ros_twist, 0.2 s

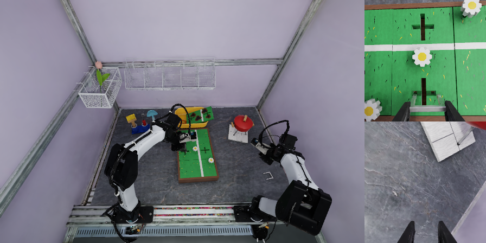R 289 -400 99, 54 3 -84, 64 -66 39, 24. L 317 42 123, 5 -52 -85, -100 -4 -3, 39. Camera -118 54 877, 64 0 -77, -1 -100 -1

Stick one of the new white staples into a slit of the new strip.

right_twist: {linear: {x: -0.099, y: -0.086, z: -0.017}, angular: {x: 0.21, y: 0.32, z: -0.61}}
right_gripper: {position: 0.024}
left_twist: {linear: {x: -0.005, y: 0.001, z: -0.003}, angular: {x: 0.00, y: 0.00, z: 0.00}}
left_gripper: {position: 0.034}
